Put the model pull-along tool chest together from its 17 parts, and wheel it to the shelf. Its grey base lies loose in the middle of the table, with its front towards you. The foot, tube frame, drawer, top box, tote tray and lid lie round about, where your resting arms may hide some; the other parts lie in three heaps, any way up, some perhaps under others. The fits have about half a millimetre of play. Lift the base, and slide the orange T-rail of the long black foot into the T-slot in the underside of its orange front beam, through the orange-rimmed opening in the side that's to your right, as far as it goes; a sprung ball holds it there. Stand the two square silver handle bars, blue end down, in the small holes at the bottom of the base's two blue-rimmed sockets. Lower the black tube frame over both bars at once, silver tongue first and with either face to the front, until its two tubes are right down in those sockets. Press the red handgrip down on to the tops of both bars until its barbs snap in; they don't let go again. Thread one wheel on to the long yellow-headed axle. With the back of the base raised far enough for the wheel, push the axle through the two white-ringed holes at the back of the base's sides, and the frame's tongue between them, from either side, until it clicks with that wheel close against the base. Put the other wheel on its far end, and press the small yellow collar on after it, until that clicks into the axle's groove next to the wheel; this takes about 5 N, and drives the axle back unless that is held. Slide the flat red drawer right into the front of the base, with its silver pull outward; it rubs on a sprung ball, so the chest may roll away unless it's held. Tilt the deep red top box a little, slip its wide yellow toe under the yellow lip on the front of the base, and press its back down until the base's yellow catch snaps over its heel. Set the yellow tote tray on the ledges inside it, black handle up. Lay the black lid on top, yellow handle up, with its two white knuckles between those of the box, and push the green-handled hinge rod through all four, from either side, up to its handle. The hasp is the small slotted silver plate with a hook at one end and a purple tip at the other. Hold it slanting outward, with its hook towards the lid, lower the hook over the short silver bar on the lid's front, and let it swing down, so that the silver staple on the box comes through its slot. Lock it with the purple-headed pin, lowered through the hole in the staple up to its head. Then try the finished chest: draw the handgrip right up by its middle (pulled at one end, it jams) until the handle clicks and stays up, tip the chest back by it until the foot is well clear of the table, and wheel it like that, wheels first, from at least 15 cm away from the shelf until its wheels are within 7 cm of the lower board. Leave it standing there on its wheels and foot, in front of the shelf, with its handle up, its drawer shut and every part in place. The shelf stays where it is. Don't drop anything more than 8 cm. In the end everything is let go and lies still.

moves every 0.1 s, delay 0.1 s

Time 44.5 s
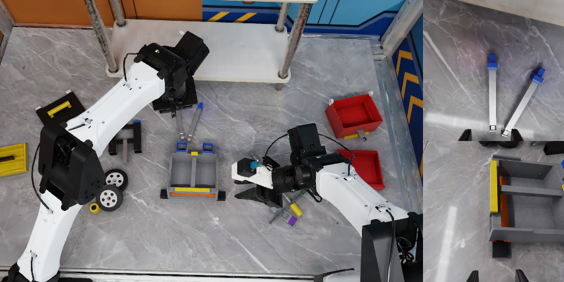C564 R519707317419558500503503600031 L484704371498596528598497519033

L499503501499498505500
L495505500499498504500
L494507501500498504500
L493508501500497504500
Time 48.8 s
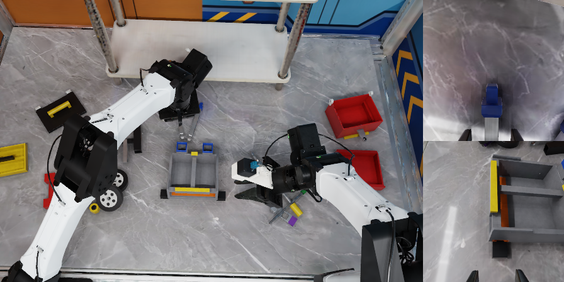C564 R519707317419558500503503600031 L484723375493596527598501520033

hold
hold
hold
L500500500500500500467
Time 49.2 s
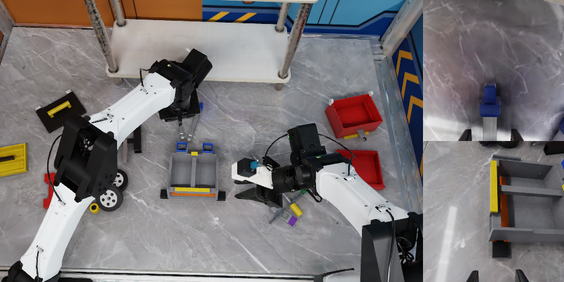C564 R519707317419558500503503600031 L484723375494596527598501520033

L500500500500500500467
L500500500500500500488
L500500500500500500491
L500500500500500500491
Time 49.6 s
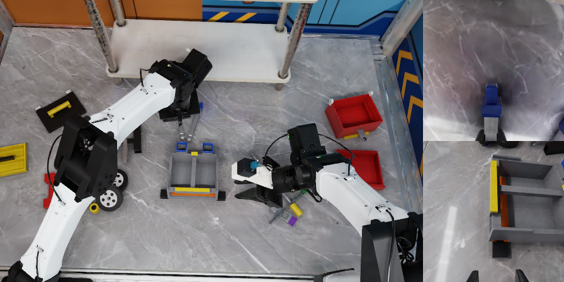C564 R519707317419558500503503600031 L484723375494596527598501520010

L500500500500500500491
R497488498507504502522 L500486499
R493475497514507504522 L499472499
R491464497520510505512 L502452496501500494491
R488457503524512506500 L504436492501500488491
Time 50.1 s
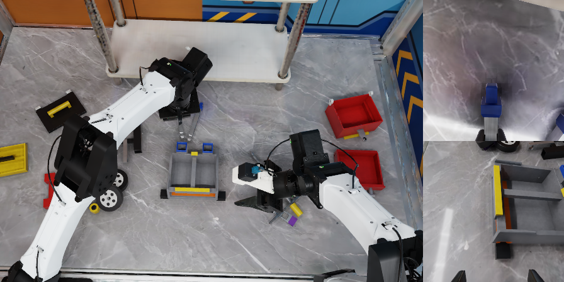C564 R519703314418556507506497600052 L484721375494596527598501520010

R488459507523514507500 L505424484500500482491
R493474510515512505500 L503429489502500484491
R493473511515513505500 L505419488504500480491
R493469511517514505500 L507418484503500477491
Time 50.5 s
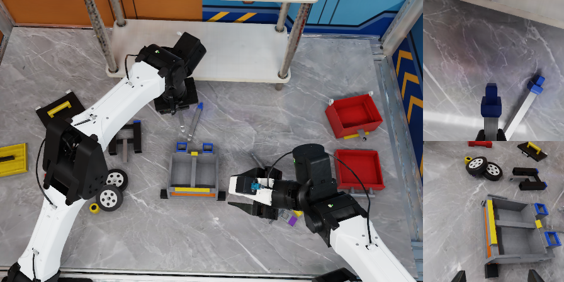C564 R515692313416548524514476596052 L486707373506597525597489519010

R491462507522515506500 L508414478502500474491
R494467510518513506500 L506432482502499479491
R495466513518514507500 L507430481501499478491
R495465513519516507500 L508428480501500477491
